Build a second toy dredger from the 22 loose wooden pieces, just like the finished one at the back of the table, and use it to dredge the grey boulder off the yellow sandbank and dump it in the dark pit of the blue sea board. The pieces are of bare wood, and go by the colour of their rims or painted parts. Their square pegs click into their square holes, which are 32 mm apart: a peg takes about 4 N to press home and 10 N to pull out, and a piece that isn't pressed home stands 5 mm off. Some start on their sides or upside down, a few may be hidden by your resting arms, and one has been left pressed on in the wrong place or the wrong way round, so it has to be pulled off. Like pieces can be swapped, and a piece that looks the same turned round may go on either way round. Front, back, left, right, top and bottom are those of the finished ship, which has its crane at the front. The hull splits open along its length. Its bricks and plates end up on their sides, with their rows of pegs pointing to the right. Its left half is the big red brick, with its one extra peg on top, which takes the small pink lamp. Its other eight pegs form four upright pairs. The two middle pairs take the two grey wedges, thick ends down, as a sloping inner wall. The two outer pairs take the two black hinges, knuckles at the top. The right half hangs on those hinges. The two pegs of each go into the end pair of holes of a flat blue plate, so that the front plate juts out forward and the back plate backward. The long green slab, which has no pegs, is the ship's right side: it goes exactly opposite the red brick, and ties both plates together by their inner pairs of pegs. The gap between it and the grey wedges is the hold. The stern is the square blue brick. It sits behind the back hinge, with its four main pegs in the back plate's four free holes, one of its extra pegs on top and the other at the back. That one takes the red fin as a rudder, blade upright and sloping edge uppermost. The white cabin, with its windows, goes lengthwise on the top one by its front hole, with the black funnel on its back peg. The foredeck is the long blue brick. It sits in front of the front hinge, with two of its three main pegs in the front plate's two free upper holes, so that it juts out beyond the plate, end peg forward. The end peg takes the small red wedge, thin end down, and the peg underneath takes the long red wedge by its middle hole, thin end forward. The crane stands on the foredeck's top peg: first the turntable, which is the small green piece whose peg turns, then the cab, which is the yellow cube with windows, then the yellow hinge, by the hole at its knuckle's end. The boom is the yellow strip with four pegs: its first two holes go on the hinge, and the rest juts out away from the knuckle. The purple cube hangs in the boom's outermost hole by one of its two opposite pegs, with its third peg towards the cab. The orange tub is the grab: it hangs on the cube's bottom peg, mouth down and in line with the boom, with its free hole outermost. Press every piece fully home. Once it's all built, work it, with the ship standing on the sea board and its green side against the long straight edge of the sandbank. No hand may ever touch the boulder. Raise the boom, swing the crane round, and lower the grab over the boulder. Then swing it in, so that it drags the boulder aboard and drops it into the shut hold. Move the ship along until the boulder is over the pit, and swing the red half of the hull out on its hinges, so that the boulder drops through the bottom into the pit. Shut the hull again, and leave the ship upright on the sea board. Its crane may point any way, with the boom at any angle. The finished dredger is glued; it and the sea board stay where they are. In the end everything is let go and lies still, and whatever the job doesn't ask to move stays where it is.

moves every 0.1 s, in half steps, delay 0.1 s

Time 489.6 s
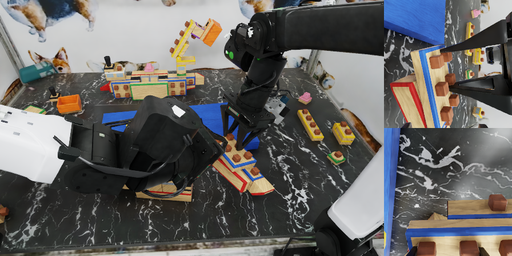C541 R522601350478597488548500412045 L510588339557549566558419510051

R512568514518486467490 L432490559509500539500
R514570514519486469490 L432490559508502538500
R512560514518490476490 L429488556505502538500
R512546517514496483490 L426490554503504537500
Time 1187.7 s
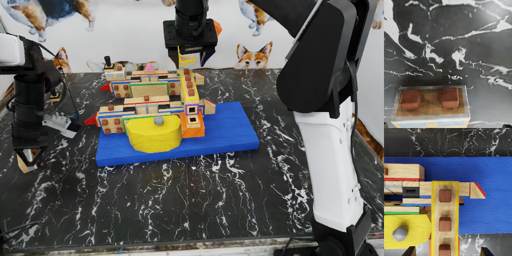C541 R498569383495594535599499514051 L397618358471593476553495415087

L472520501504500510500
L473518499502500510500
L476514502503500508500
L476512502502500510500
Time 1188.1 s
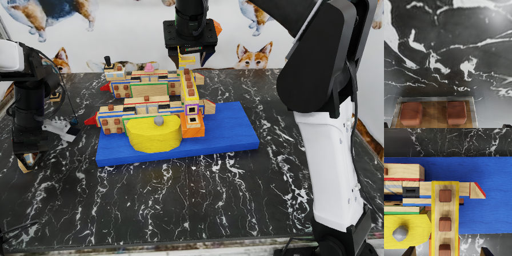C541 R498569383495594535599499514051 L395621358471593477553496416087

L476514499502500510500
L476510499502500510500
L479508499502500510500
L479504502502500510500
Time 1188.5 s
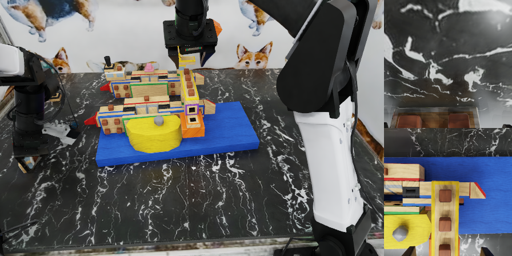C541 R498569383495594535599499514051 L395623358471593477553496416087

L480500500502500510500
L480498500500500508500
L480498498500500508500
L482498499500500508500
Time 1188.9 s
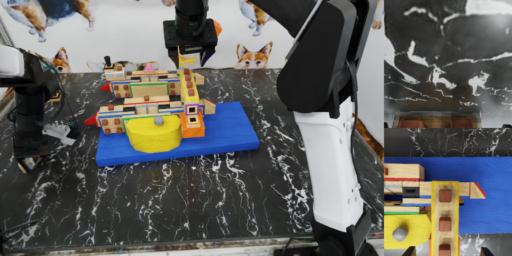C541 R498569383495594535599499514051 L394624358471593478553497416087

L482496499500500508500
L483496497499500510500
L483496497499500510500
L483496497500500508500
L483496497500500508500
L483496497500500508500
L483496497500500508500
L483496497500500508500
L484496499500500508500
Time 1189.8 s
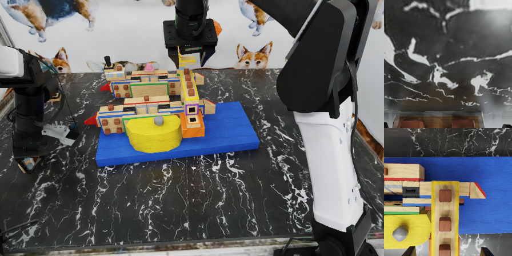C541 R498569383495594535599499514051 L393624358469592477553497415087

L489496500500500506500
L494496503
L496496501
L499496501
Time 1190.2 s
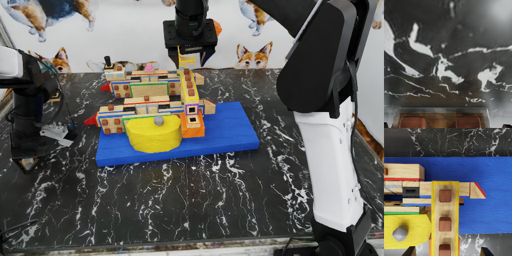C541 R498569383495594535599499514051 L392624357467592477553498415087

L499496501
L499496501
L499496501
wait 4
L499498501501500501460
L499498501501500501460
L500498503500500500460
L501498501500500500460
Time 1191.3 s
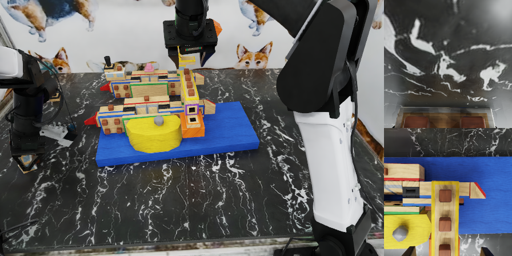C541 R498569383495594535599499514051 L392624357467592477553498415064

L501498501500500500460
L501498501500500500460
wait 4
L501486501
L501474501
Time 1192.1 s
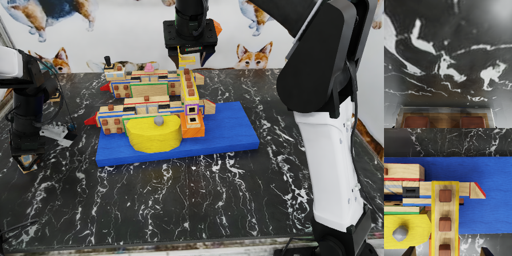C541 R498569383495594535599499514051 L392623358467592477553498415064

L500456500
L500442497
L490412499506494503490
L477384500510488507490
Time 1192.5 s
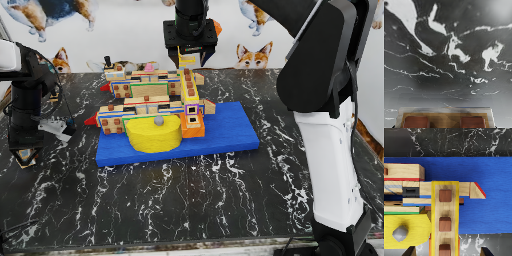C541 R498569383495594535599499514051 L392617359467592477553498415064

L460394495519478512490
L449418484523468519490
L446456473524464521490
L447478477527462521490
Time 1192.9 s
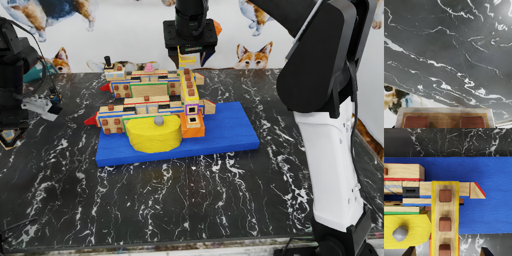C541 R498569383495594535599499514051 L384603359462591484564513424064

L450494485532462522490
L450500499539462523490
L454504511544462523490
L455504515549462525490
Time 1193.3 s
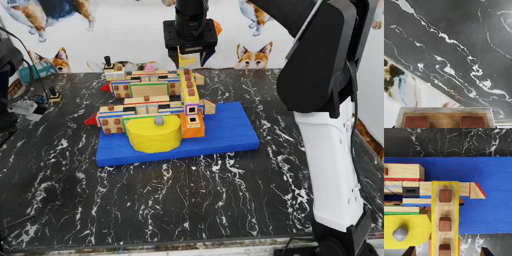C541 R498569383495594535599499514051 L378605356456589488574528438064

L458504521551462525490
L459502525553462523490
L461502529556464523490
L464500532557464522490
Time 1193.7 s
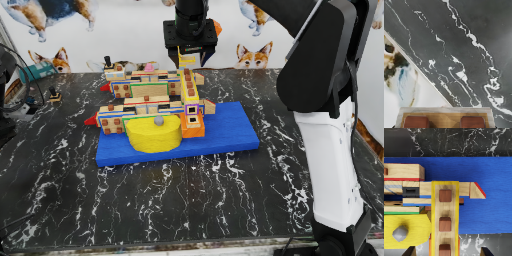C541 R498569383495594535599499514051 L374607356450586496579544457064

L468500533558464520490
L471496536561466520490
L475494540563466519490
L480492541564468517490
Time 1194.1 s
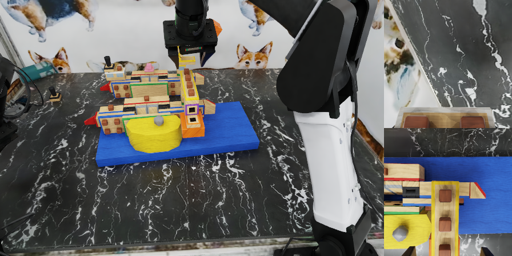C541 R498569383495594535599499514051 L372610357444583504580555475064

L485488550568470516490
L490486551568472513490
L497482555570474511490
L501478559571476510490
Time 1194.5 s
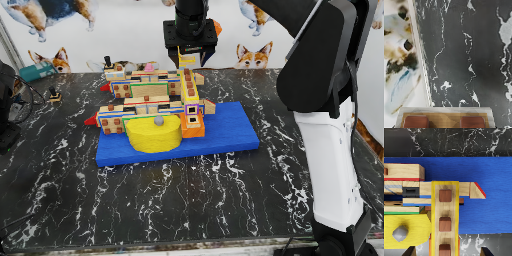C541 R498569383495594535599499514051 L372613361439577517579562502064

L508476561574476507490
L512474562574478504490
L518470565576480501490
L524466565576482499490
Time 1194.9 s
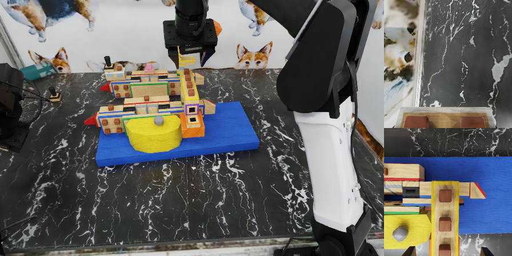C541 R498569383495594535599499514051 L375614367437571531577559523064

L529464565576484496490
L534462566576486493490
L539462566576488490490
L545462566576490487490
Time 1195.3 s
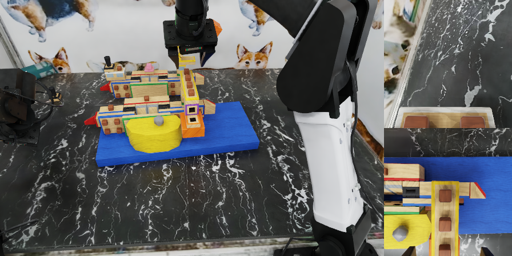C541 R498569383495594535599499514051 L382613374438563546579547540064

L552466564575492483490
L555470561573494479490
L562482557570496476490
L567488554569498475490
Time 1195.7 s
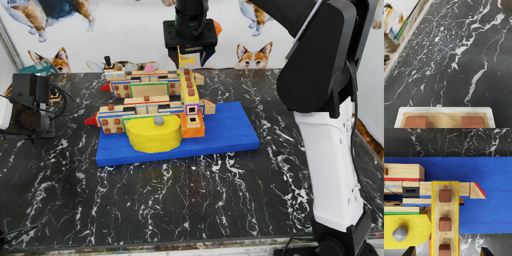C541 R498569383495594535599499514051 L390613380443556560582531549064

L560502544562500476490
L547506535555500478490
L533506526549498481490
L529496525544498484490
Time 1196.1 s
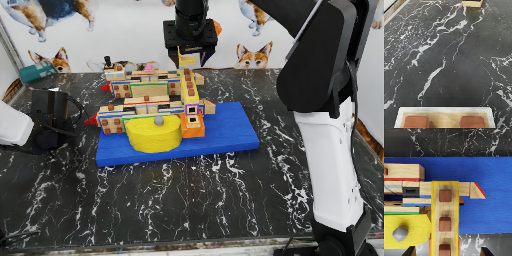C541 R498569383495594535599499514051 L399621383449551569585516551064

L522492524538498487490
L512488520532498490490
L503488514525498494490
L502494510521498495490
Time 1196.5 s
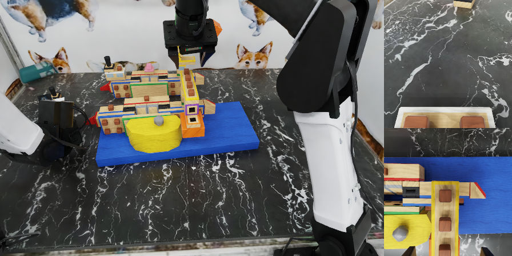C541 R498569383495594535599499514051 L401623385451546574585507552064

L502498507517498497490
L501498504514498497490
L501502501511500497490
L501506499508500497490
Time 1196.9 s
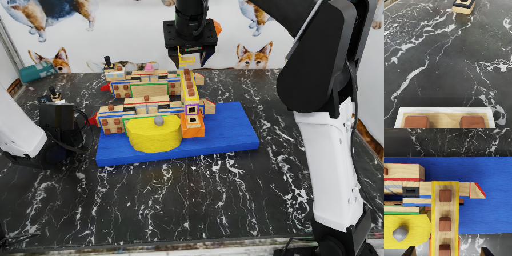C541 R498569383495594535599499514051 L401623386450543575585505553064

L503508497507500498490
L501508496
L501510493
L501512493
